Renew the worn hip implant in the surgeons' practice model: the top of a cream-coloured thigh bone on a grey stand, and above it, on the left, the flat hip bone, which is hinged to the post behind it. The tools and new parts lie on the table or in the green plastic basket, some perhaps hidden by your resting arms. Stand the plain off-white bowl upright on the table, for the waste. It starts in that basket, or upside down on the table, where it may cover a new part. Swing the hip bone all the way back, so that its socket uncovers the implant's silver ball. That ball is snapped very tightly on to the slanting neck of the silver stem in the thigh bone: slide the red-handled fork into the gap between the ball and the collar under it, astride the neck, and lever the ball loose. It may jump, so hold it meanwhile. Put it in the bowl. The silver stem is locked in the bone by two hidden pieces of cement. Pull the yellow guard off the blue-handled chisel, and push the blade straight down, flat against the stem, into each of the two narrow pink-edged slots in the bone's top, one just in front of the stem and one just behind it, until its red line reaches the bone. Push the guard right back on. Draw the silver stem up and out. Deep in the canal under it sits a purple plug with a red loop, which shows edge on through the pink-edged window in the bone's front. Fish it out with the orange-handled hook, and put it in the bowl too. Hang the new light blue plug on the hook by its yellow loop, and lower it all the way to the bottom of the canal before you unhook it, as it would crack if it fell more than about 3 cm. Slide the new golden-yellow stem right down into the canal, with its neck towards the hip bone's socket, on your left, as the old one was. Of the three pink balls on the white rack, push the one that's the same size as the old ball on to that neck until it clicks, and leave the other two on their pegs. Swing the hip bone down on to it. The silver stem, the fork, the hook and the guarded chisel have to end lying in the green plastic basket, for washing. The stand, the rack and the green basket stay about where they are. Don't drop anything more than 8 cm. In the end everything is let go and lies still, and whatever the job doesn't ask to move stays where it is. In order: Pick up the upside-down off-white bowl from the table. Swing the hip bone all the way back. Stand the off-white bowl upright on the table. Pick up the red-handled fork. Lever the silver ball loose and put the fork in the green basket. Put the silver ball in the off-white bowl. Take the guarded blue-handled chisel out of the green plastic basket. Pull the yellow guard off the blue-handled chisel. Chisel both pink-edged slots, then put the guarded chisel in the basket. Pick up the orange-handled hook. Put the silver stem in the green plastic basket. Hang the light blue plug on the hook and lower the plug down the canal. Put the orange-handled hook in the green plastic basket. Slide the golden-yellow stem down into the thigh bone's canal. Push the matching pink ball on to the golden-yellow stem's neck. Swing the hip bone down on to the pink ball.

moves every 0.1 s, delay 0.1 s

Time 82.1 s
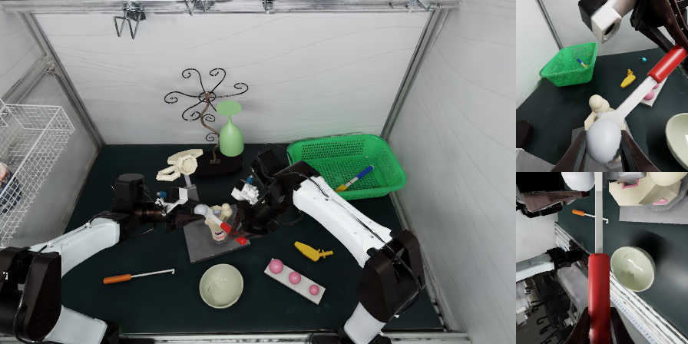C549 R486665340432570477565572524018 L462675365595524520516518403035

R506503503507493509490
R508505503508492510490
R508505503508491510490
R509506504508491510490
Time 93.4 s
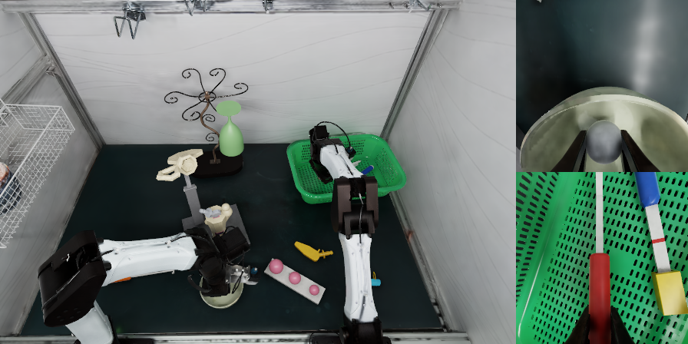C549 R563711429529589536548519414018 L475712326510600500501500400035

R494503501
R496502499
R497502498
R498502498
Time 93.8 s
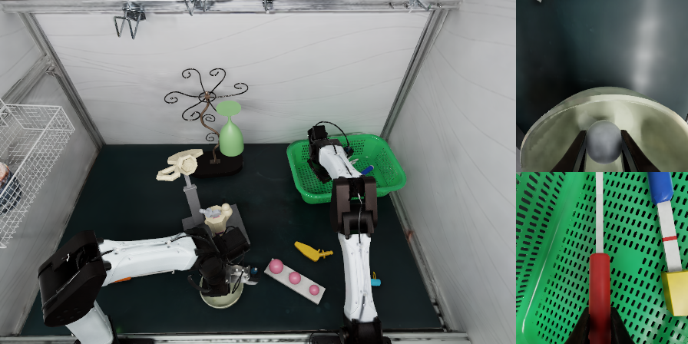C549 R562711430528589537549520415018 L475712326510600500501500400035

R498502498
R498502498
R498502498
R498502498
R498502498
R498502498
R498502499
R498502499
R498501500
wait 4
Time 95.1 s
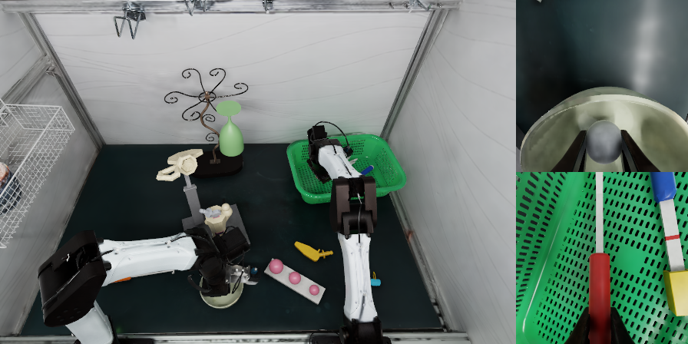C549 R562711430527589537550520416018 L475712326510600500501500400035

hold
R500501499500501500518 L500500500500500500514
R501501499500501500518 L499500500500500500512
R502500499500501499516 L500500500500500500511
R509492503503502496500
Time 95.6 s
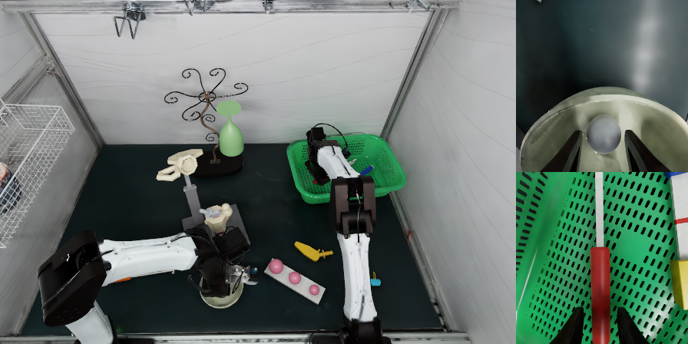C549 R558714428522591534551519416035 L475712326510600500501500400046

R513487504504503495500
R513487505504503495500
R511487504504503495500 L498500500
R507488503504502496500 L497499499
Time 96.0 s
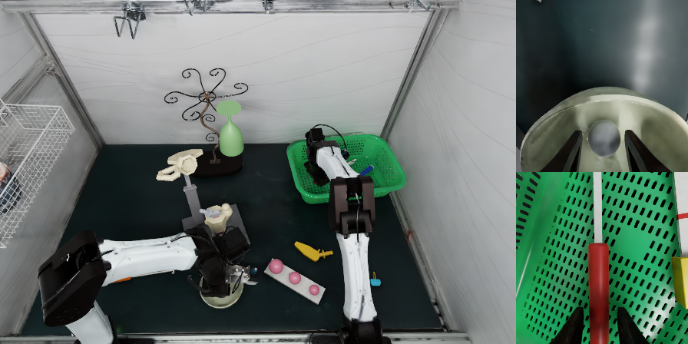C549 R559714428524591533551518416035 L475713326510600500501500400046

R502483499503502497500 L493493498499499502500
R498478495 L490485497498499503500
R503464495503499496500 L491472499
R509453495505497493500 L495458502
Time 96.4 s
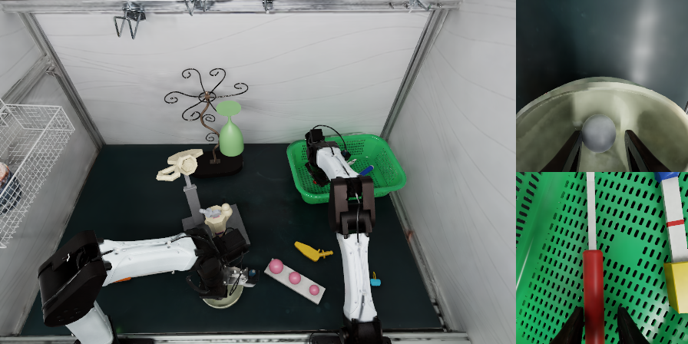C549 R560714427527590533550516415035 L471712324504600497501497400046

R522453499505495490500 L503455506502499496500
R534459503503492487500 L506459507504499494500
R533470505502492488500 L504472505503499495500
R540483507500493487500 L502481504502499497500
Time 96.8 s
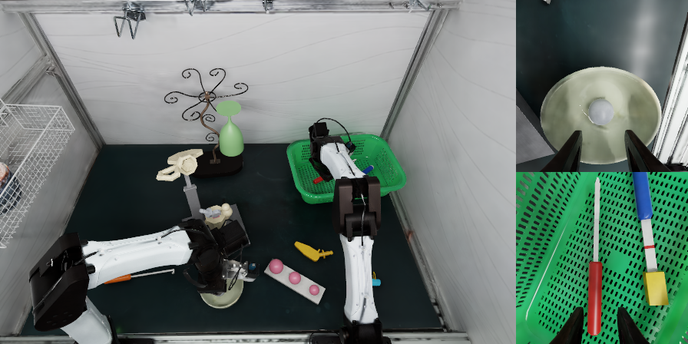C549 R567704427534586537555514418035 L473703325507600499501498400046

R542487509500493487500 L502485505502499497500
R544491511500492487500 L504486506502500496500
R542498510500493488500 L505486506503500495500
R537504508500495489500 L505487506503500495500
